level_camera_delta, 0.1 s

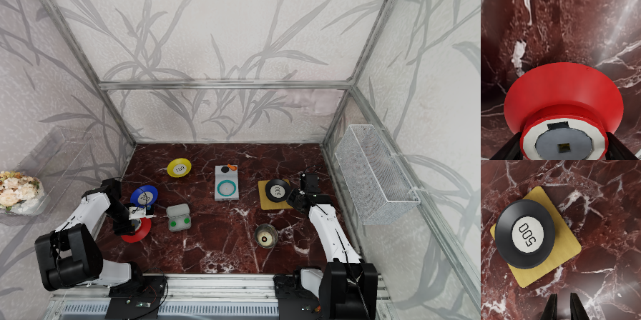R 227 783 402, 0 88 48, 83 27 -50, 15. L -463 835 325, 0 100 -1, 30 -1 -95, 72. Camera 905, -1 78 63, 100 1 0

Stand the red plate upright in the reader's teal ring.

R500500500500500500501 L499497501501501500496
